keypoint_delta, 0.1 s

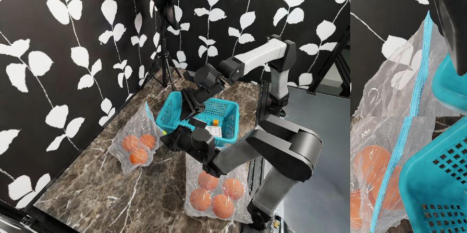R 41 513 507, -74 68 0, 53 58 62, 38. L -49 570 445, -70 11 71, 56 70 44, 7. Camera 677, 0 70 71, 100 0 0

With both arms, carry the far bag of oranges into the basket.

R478506477493490509490491496 L505500494490495490498505495
